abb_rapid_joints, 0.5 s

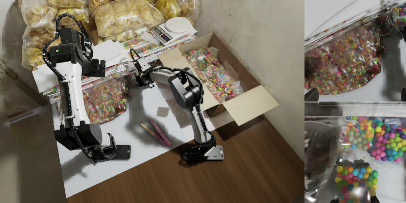R joints 38 127 90 -24 7 11, 428 78 24, 46 20 -87, 43 -90 2, 33. L joints 12 77 98 -84 5 12, 274 276 306, 46 0 -89, 0 -100 -1, 94. Camera -198 8 896, 48 2 -88, 1 -100 -1
T_ROB_R: MoveAbsJ [38.1,126.9,90.0,-24.1,7.1,10.7], vmax, fine, tool0;
T_ROB_R: g_MoveTo 32.8;
T_ROB_L: MoveAbsJ [12.4,76.9,97.8,-84.1,5.3,11.5], vmax, fine, tool0;
T_ROB_L: g_MoveTo 94.0;

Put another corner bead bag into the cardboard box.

T_ROB_R: MoveAbsJ [35.9,106.4,98.2,-50.7,9.4,13.7], vmax, fine, tool0;
T_ROB_R: g_MoveTo 27.8;
